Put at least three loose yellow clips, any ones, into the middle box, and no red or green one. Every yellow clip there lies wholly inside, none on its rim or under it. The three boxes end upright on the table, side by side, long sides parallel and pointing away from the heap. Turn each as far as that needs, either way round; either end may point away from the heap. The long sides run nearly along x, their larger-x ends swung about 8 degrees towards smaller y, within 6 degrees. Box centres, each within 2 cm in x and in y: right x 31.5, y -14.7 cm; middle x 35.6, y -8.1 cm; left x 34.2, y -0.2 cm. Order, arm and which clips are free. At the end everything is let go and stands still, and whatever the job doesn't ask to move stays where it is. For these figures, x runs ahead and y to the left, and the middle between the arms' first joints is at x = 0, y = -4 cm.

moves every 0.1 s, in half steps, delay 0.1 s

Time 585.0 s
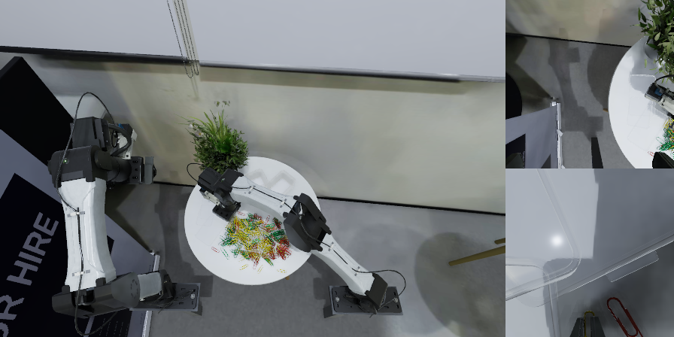C558 R476732345487599505553503585006 L418658343504588547600495499092

R498498501
R489492505
R481478511
R478464514504500505495
R482448513505500506495
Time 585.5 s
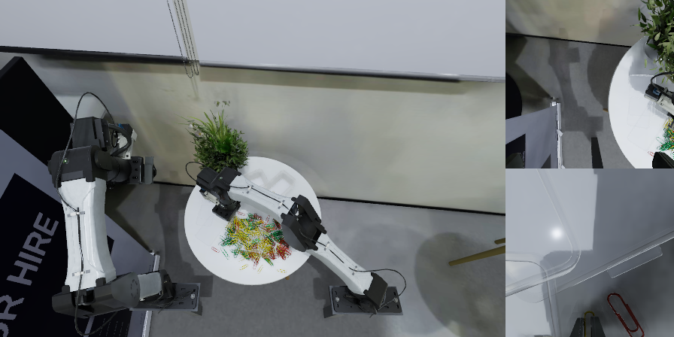C558 R477731344492600501554503584006 L418658343504588547600495499092

R483436512506500508495
R483448512507500510495
R485468511507500510495
R491484509505500506495
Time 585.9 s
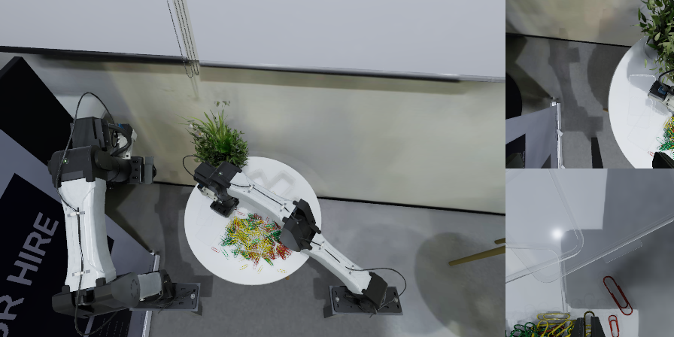C558 R476725345490599502553503584006 L418658343504588547600495499092

R492488506
R494486505
R494480505503500505495
R492480506503500505495
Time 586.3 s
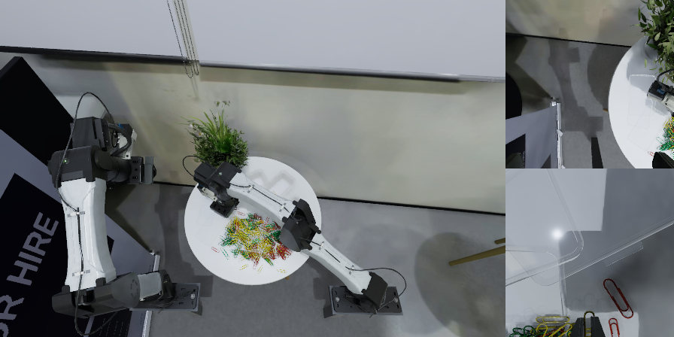C558 R476726345490600502553503584006 L418658343504588547600495499092

R491482504503500505495
R495496503
R502512499
R504514498
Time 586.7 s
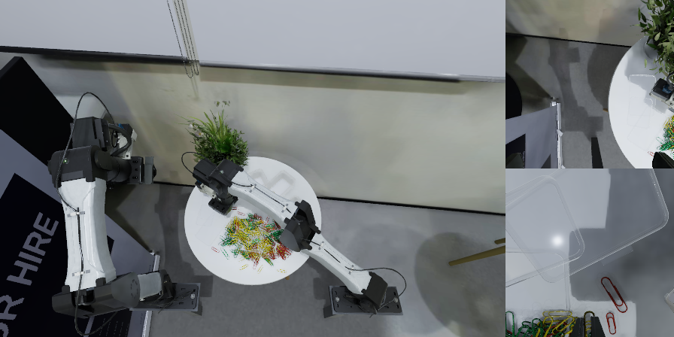C558 R474723346488599504553503584006 L418658343504588547600495499092

R502506499
R498496501
R498492501
hold
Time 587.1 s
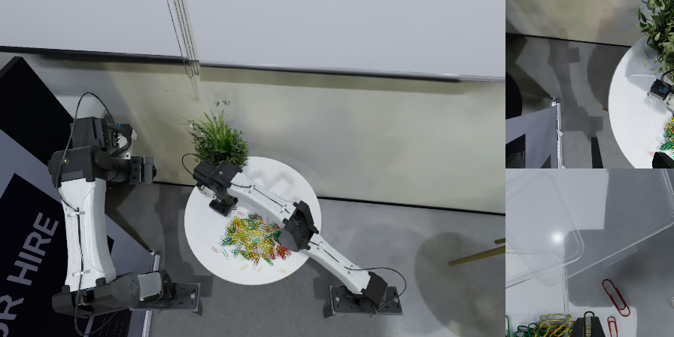C558 R474723346488599504553503584006 L418658343504588547600495499092

hold
hold
hold
R528492503500504500495
R558482506500506500495
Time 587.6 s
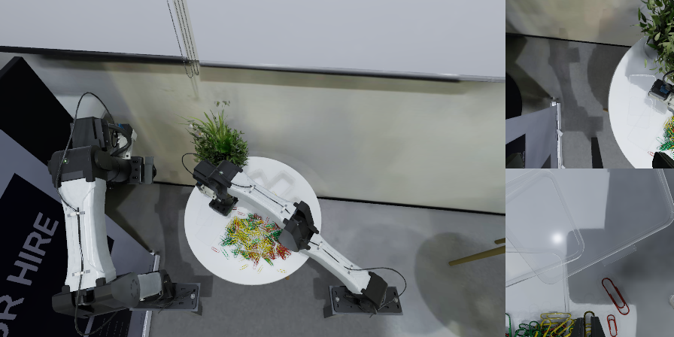C558 R474725346488599504553503584006 L418658343504588547600495499092

R566464500500506500495
R571430511506508508495
R572424513509508511495
R581434504505508506495
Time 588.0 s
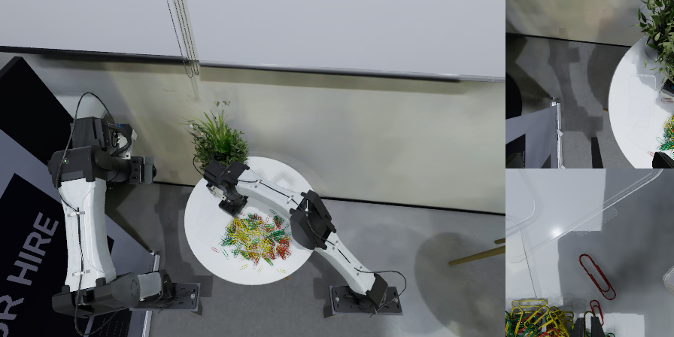C558 R488723346490599503558503581006 L418658343504588547600495499092

R584442510505508506495
R584450516505508506495
R587450517505508506495
R583450528505508506495
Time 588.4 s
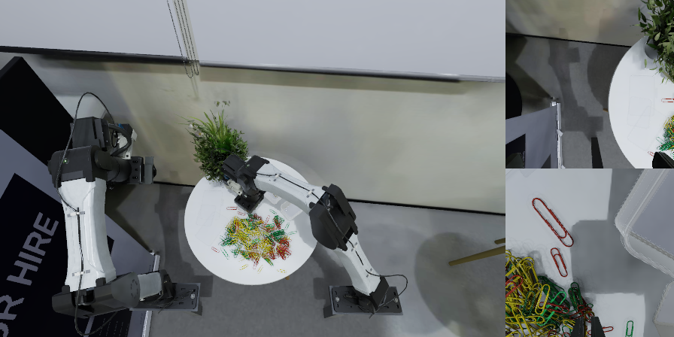C558 R500720348491599504562503578006 L418658343504588547600495499092

R578448537506508508495
R576452540506508508495
R568458548506508508495
R561462556508508507495
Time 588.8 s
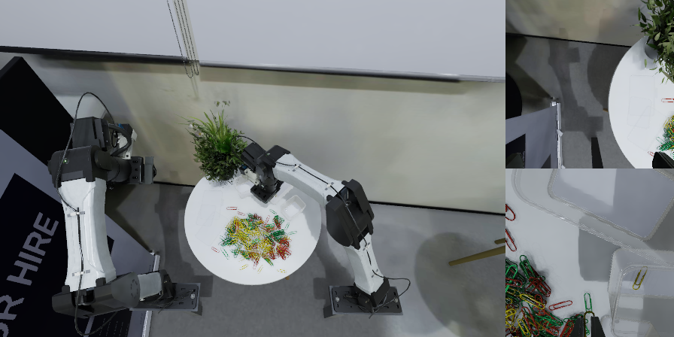C558 R512715355490599505567503574006 L418658343504588547600495499092

R555462563509506509495
R534462546509502509495
R532478547506502508495
R535500548503502505495
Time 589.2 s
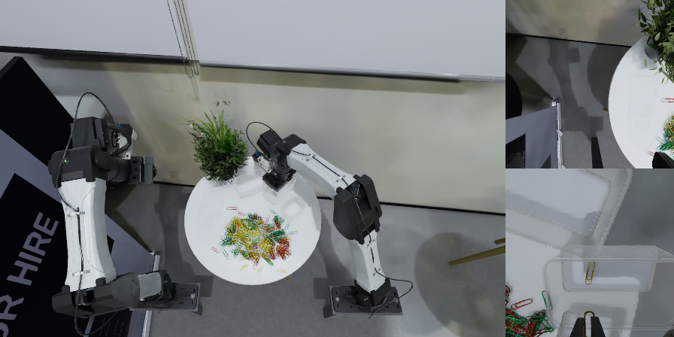C558 R520713365488599509571503571006 L418658343504588547600495499092

R542512553502504504495
R541536545498504501495
R530546532496502500495
R520542519
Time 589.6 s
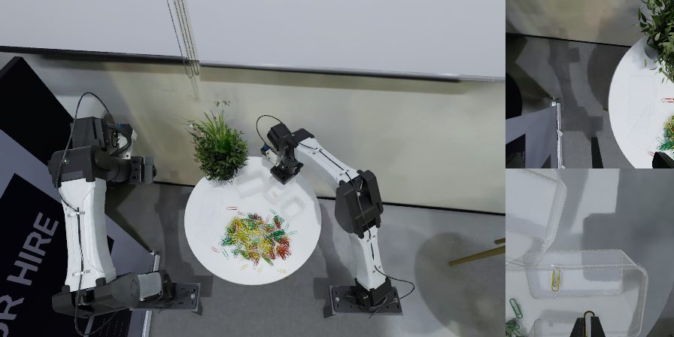C558 R526718371489599508573503568006 L418658343504588547600495499092

R510538508
R507532501
R508536490493498499495
R508534488493498499495
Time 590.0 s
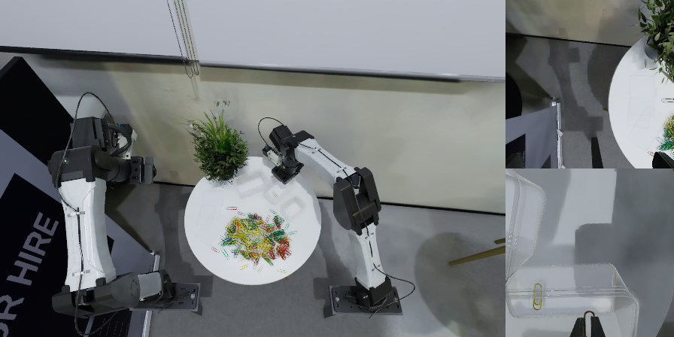C558 R527722374488599509573503568006 L418658343504588547600495499092

R508532490
R508526490
R503520492496498502495
R496518495499498503495
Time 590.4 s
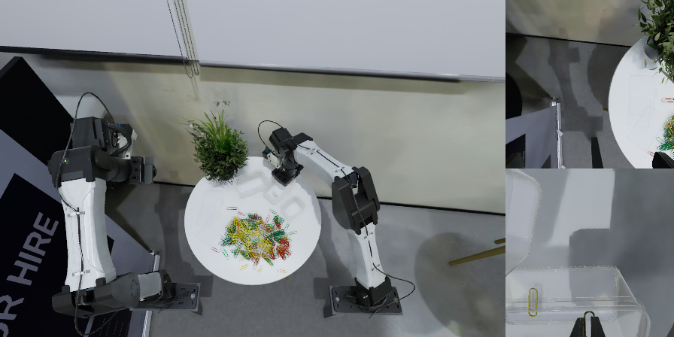C558 R527724373488599508572503569006 L418658343504588547600495499092

R492520497502498504495
R494520492
R499518487
R501514488
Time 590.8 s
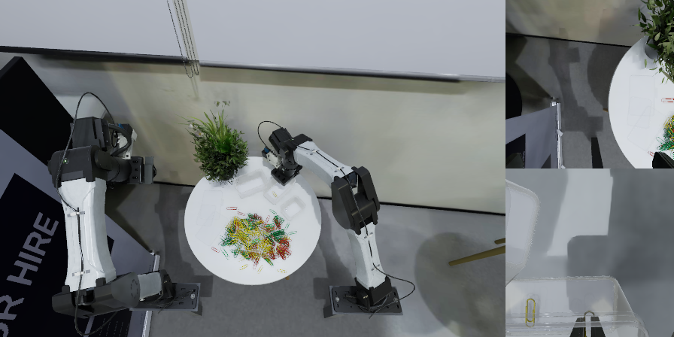C558 R526725375487599510572502569006 L418658343504588547600495499092

R502512490
R502512490
R501512488
R502510490
R499504494
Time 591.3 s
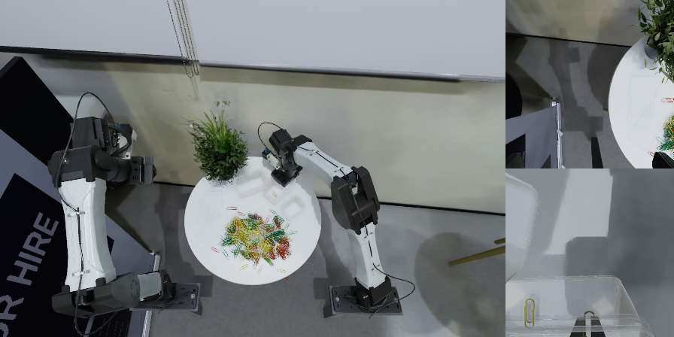C558 R526727373487599509572503569006 L418658343504588547600495499092

R499500498
hold
hold
hold
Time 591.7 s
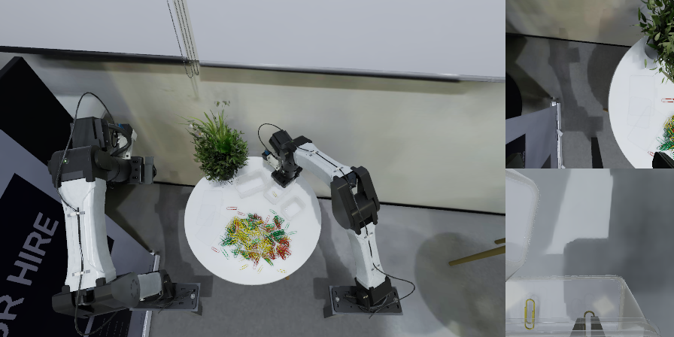C558 R526727373487599508572504569006 L418658343504588547600495499092

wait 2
R500496500500500500514
R500496500500500500513
R500496500500500500509
hold
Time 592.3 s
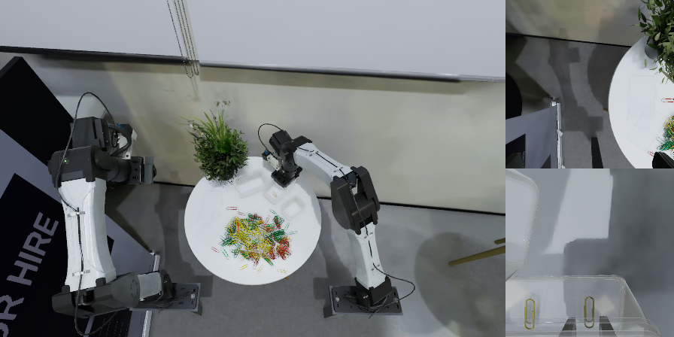C558 R526728373487599508572504569018 L418658343504588547600495499092

hold
hold
R498464505505500502500
R496430511509500505500
R497398512511500506500
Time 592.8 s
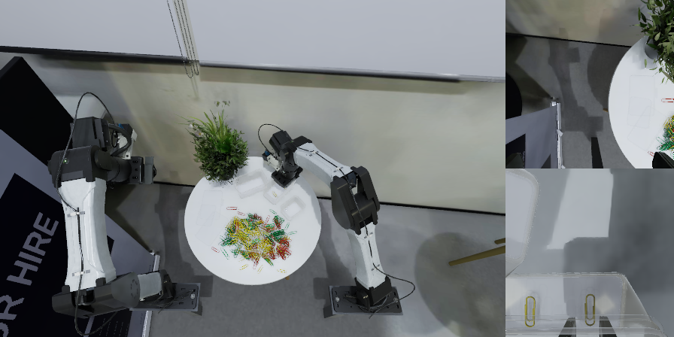C558 R527727372488599506572505569018 L418658343504588547600495499092

R497372517514500507500
R494384487512496508500
R490406463511492506500
R490428436505488502500
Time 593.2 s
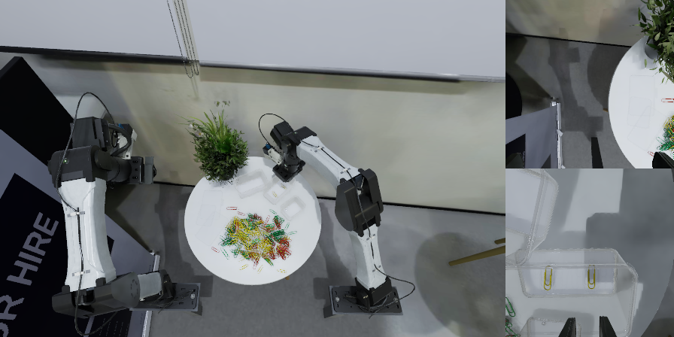C558 R527712371486599509572504569018 L418658343504588547600495499092

R492454440500488500500
R491472433500486500500
R494480426502484499500
R494478415503480501500
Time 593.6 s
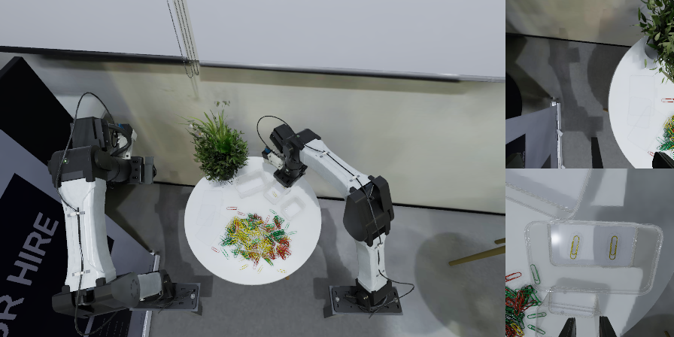C558 R527709359488599504568505574018 L418658343504588547600495499092

R489474413505478502500
R491480414506476504500
R491488414505476502500
R493492413505476502500
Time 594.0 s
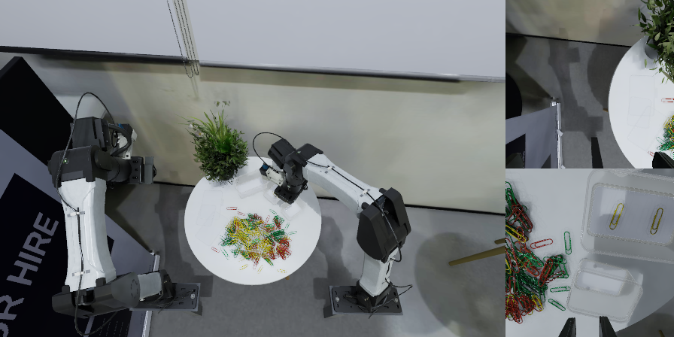C558 R527708344488599503558505581018 L418658343504588547600495499092

R491496414505476502500
R494496415503476503500
R495498417503476503500
R493500417503476503500
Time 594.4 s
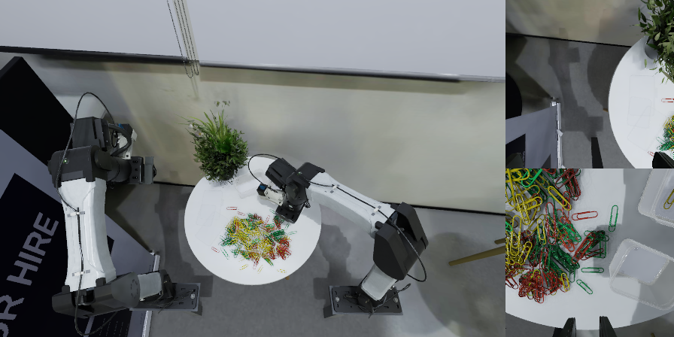C558 R526709328487599501546504589018 L418658343504588547600495499092

R492502416503476503500
R492506416503478503500
R494510415503480503500
R495512417503482501500
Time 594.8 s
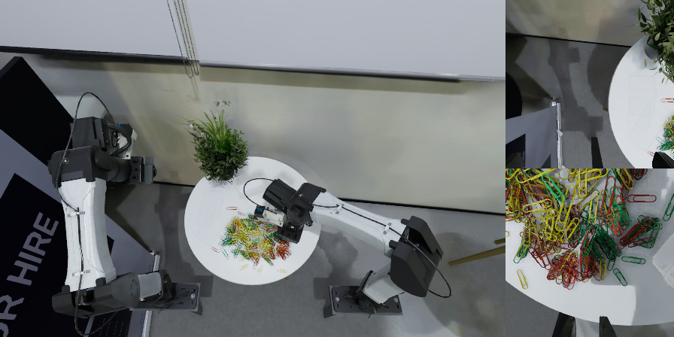C558 R525711315487599500533504594018 L418658343504588547600495499092

R495518421503486501500
R493522428503490501500
R498524437503494501500
R500518452
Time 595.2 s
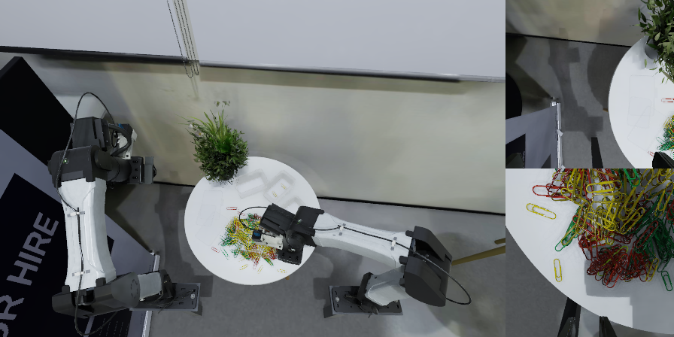C558 R524715301488599498522505597018 L418658343504588547600495499092

R499520470
R494522483505504502500
R496524486
R498522490
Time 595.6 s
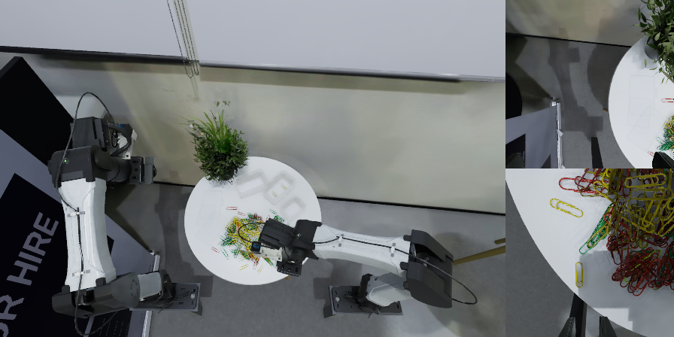C558 R523719297486599498522505597018 L418658343504588547600495499092

R501520493
R500520496
R502522495
R502524495
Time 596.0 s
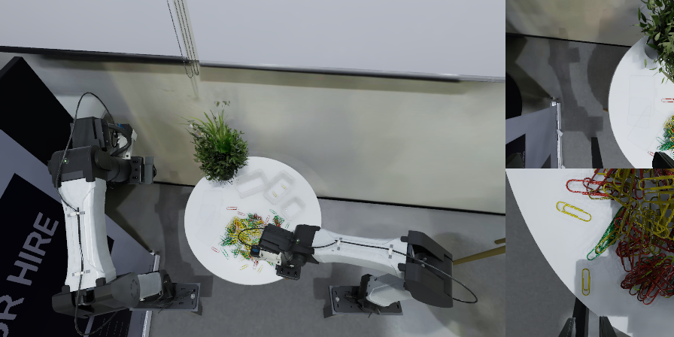C558 R522721296485599498522505597018 L418658343504588547600495499092

R502524495
R503518497502502495500
R504514500502502495500
R503510501
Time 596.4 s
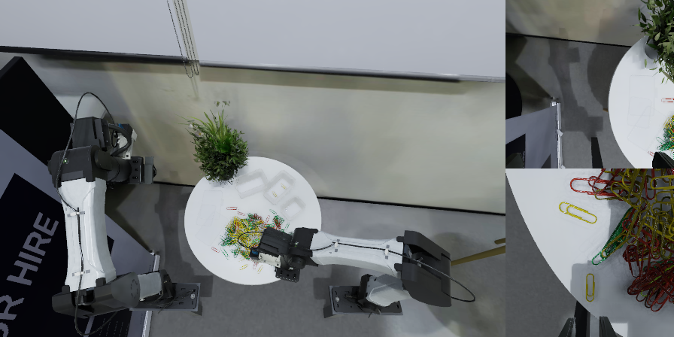C558 R522723295486599498522505597018 L418658343504588547600495499092

R503508501
R503508501
R503508501
R503506501
R503504503
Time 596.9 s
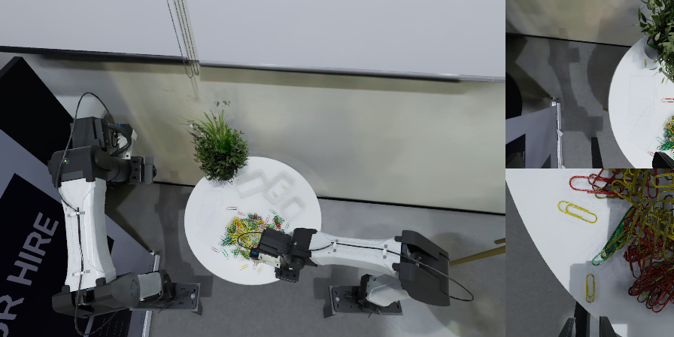C558 R522723295487599498522505597018 L418658343504588547600495499092

R501502502
R501502502
hold
hold
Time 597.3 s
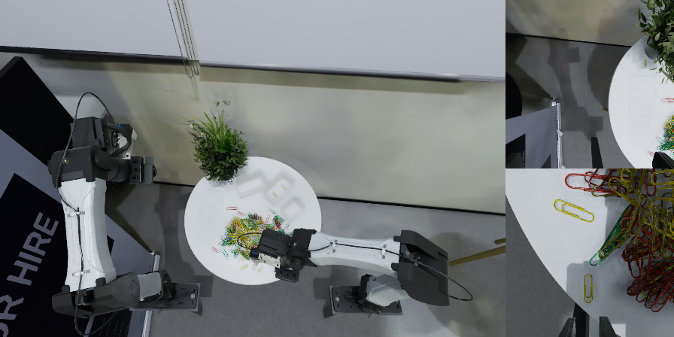C558 R522724296487599499523504597018 L418658343504588547600495499092

hold
R504518498499500498509
R505532497498500496509
R511538495498500492500
R509530496499500494500
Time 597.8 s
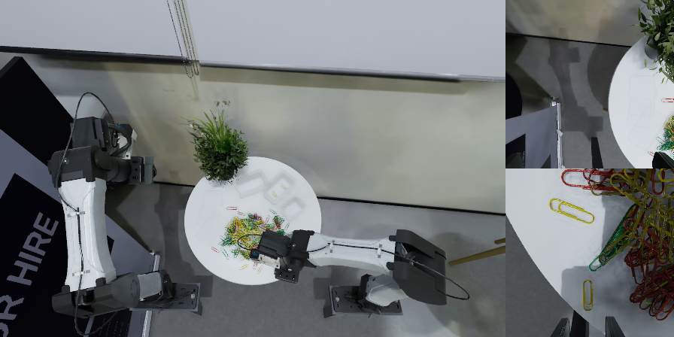C558 R523728295489599499523504597027 L418658343504588547600495499092

R504522498
R500518500
R498518501
R500512500
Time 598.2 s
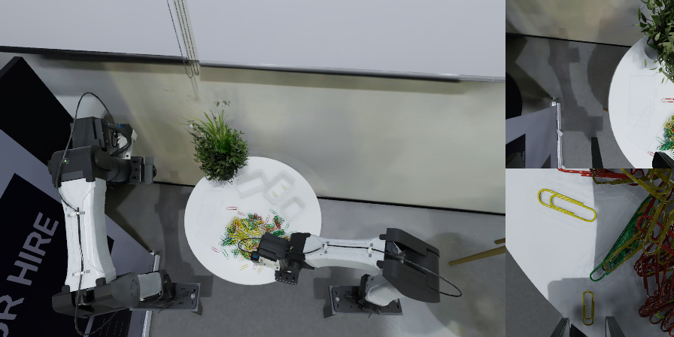C558 R523732295490599499523503597027 L418658343504588547600495499092

R498508501500500500500
R495506503499500503500
R492506502
R492506502500500504500
R490508502
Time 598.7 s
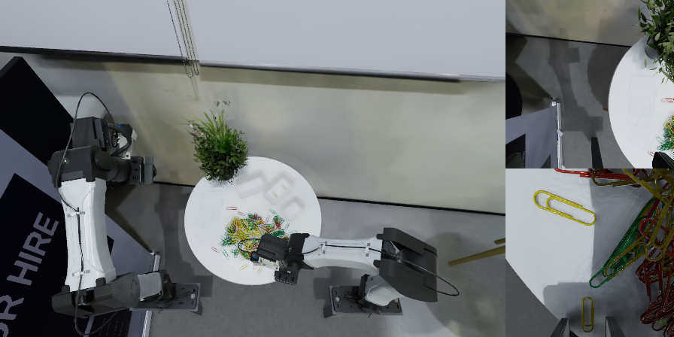C558 R523732295489599499523503597027 L418658343504588547600495499092

R490508502
R494508501
R494508501
R494508501
R494508501
R494508501
R494508501
R494508501
R494508501
R494508501
R494508501
R494508501
R494508501
R494508501
R494508501499500503473
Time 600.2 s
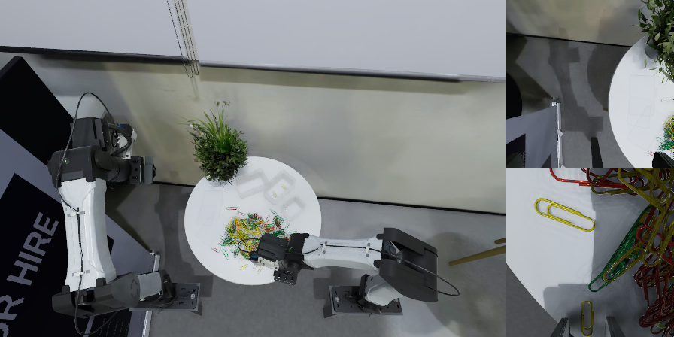C558 R522732296487599500523503597017 L418658343504588547600495499092

R494508501499500503473
R504508500499500498493
R506508499499500498495
R506508499499500498495
R506508499499500498495
R497488503501500502495
R488466508503500505495
R489454509
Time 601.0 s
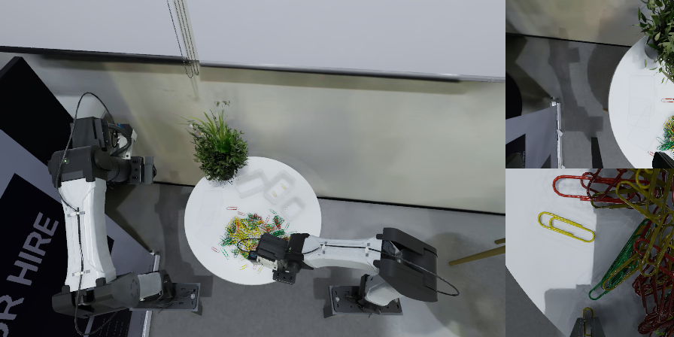C558 R522732296488599500523503597006 L418658343504588547600495499092

R483442512502502508495
R481442511502500510495
R484448508502500510495
R491456504503500505495
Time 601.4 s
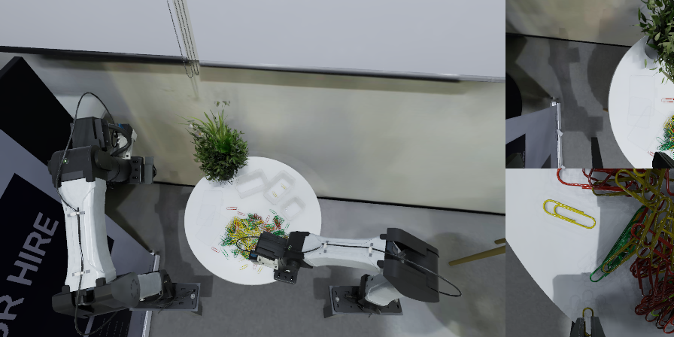C558 R522728295489599499523504597006 L418658343504588547600495499092

R489462505502500508495
R482464508502500510495
R480466509503500512495
R478466510503500512495
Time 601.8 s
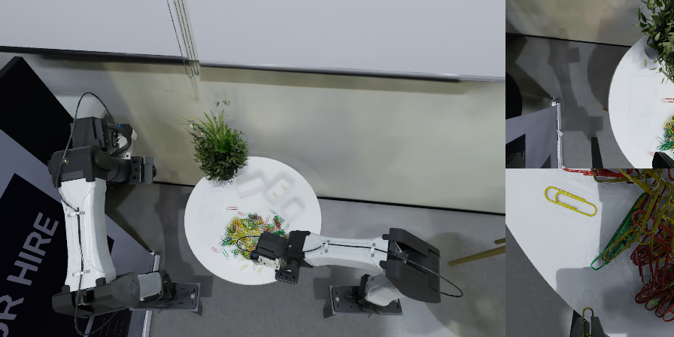C558 R523728295492600498523504597006 L418658343504588547600495499092

R480468509503500512495
R480468509503500512495
R484474508502500510495
R491484504
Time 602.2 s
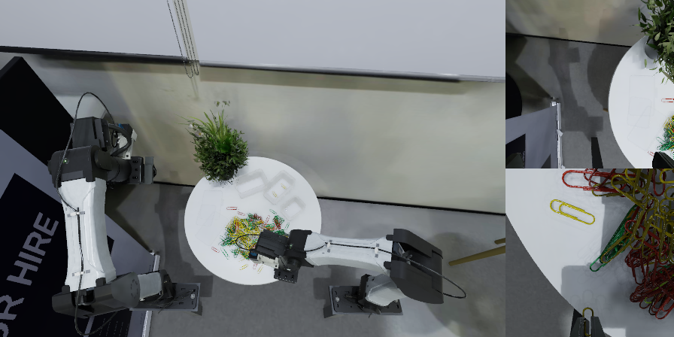C558 R521725296488599499523503597006 L418658343504588547600495499092

R498494501
hold
hold
R498492529500508500495
R498484558500516500495
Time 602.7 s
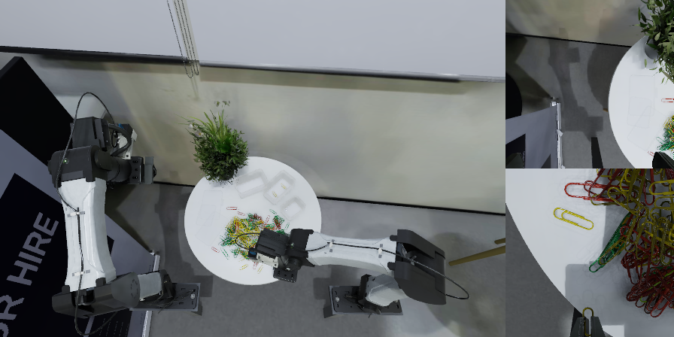C558 R521723296487599500524503597006 L418658343504588547600495499092

R495486557501514502495
R501494559499514498495
R510498564497516495495
R510496575497518495495
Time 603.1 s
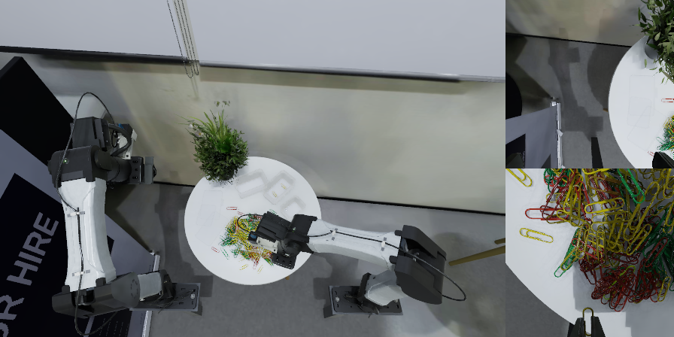C558 R521719308485599503534503594006 L418658343504588547600495499092

R507494578498518496495
R507494578497518497495
R508496580497520497495
R506498581497520497495
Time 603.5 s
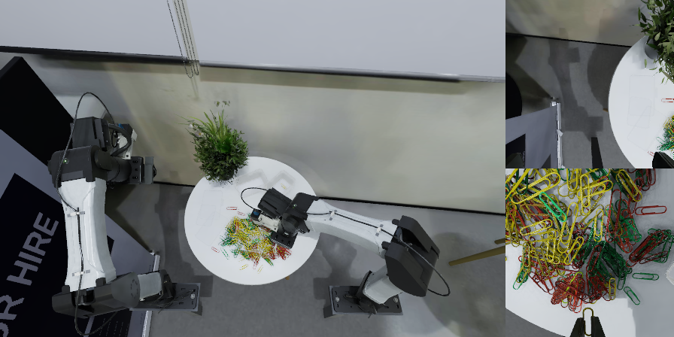C558 R522715321485599506546502589006 L418658343504588547600495499092

R506500581495518498495
R506502581495518498495
R504506582495518498495
R502508581495516498495
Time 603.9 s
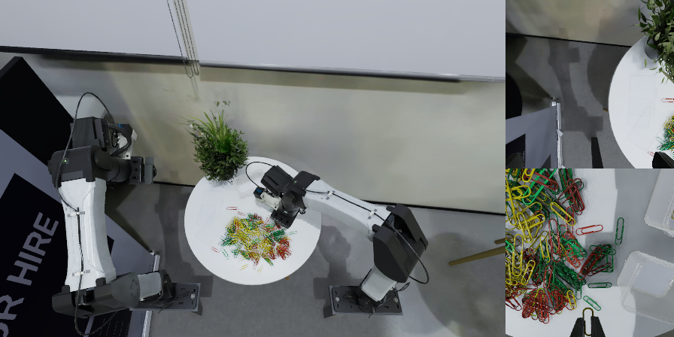C558 R522711337485599508557502582006 L418658343504588547600495499092

R502510581495516498495
R504514580495516498495
R503518582495516498495
R503520582495516498495
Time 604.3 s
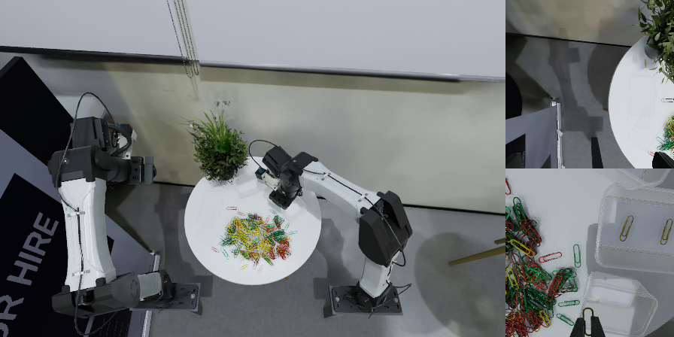C558 R522710350486598510564502577006 L418658343504588547600495499092

R504528582495516498495
R505536583496514500495
R505540573493512499495
R504556557493510499495
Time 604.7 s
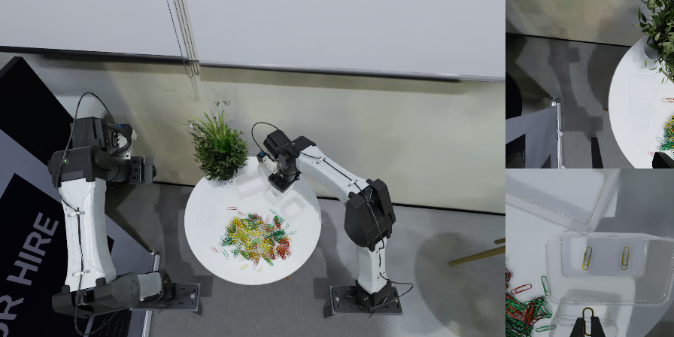C558 R523711365486598512571501570006 L418658343504588547600495499092

R500566544493506499495
R500560529493504499495
R501562513493502499495
R503558501493502499495
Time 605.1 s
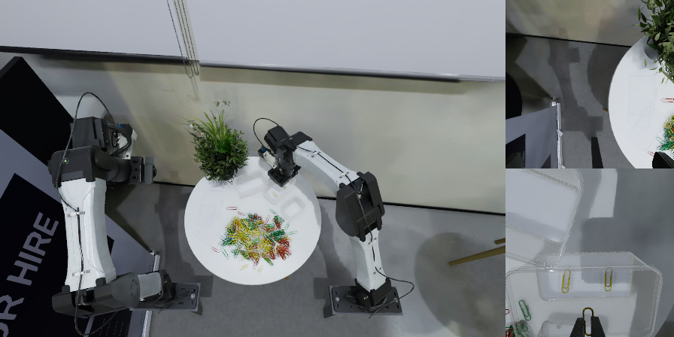C558 R523716370487598512572502569006 L418658343504588547600495499092

R507562490489500496495
R513570481484500494495
R511570482486500493495
R512568483486500493495
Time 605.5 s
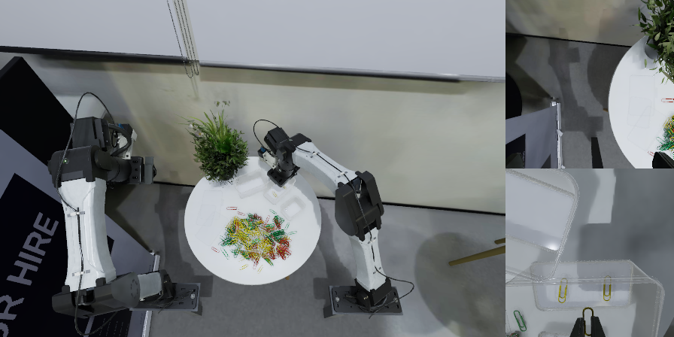C558 R522719370486598512572502569006 L418658343504588547600495499092

R507564486489500496495
R499558489492498497495
R495554489493498499495
R495550489492498497495
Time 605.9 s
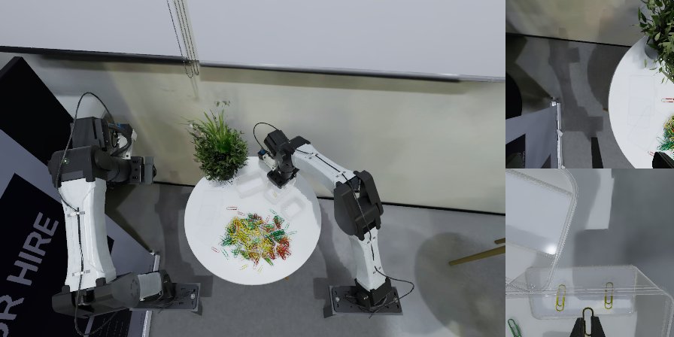C558 R522721371485598514572501569006 L418658343504588547600495499092

R500550485489498496495
R504550485489498496495
R504548485489500496495
R503550483489500496495
